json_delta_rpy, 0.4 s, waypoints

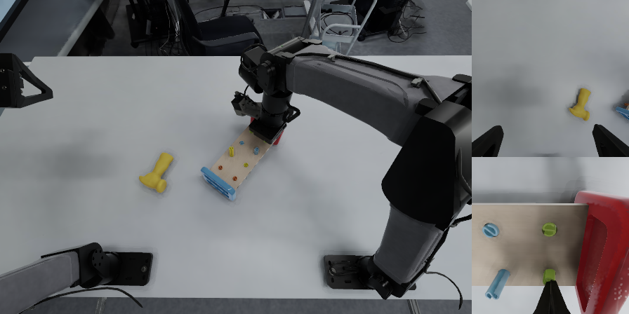R 331 -81 77, -1 -3 -100, 80 -60 1, 0. L 273 357 318, 48 0 -88, 2 -100 1, 92. Camera 60 2 563, 40 1 -92, 1 -100 -1

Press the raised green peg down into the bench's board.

{"right": {"position": {"x": 0.0, "y": 2.6, "z": -22.3}, "rotation": {"roll": 1.0, "pitch": 0.0, "yaw": 0.0}}}
